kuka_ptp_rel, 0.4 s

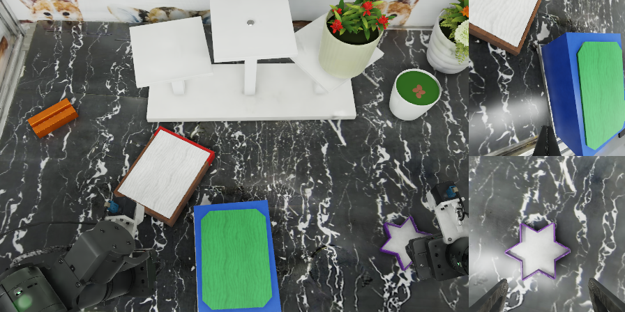R joints -23 49 32 -51 -13 -34, 187 -337 80, 42 6 -91, 24 -97 4, 85. L joints -48 41 31 -44 3 -49, 139 142 110, 36 -46 -81, -8 -88 46, 0. Camera -17 6 836, 44 1 -90, 2 -100 -1

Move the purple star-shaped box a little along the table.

R: PTP_REL {A1 0.44, A2 0.63, A3 -2.03, A4 2.13, A5 0.28, A6 0.06}
R: GRIP(84.5)
